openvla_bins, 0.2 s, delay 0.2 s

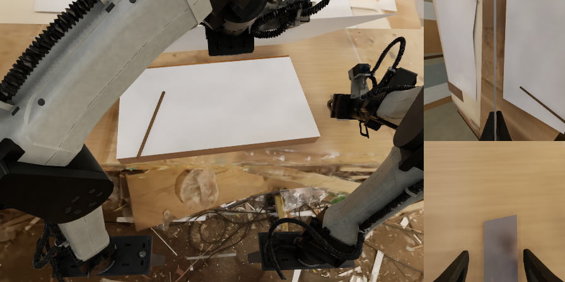R 393 -113 742, -1 -26 97, 100 2 1, 61. L 21 -196 415, -3 -27 96, 8 96 28, 3. Camera 617, 2 -46 -89

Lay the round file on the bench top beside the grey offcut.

122 116 97 128 128 128 167 128 128 128 128 128 128 0
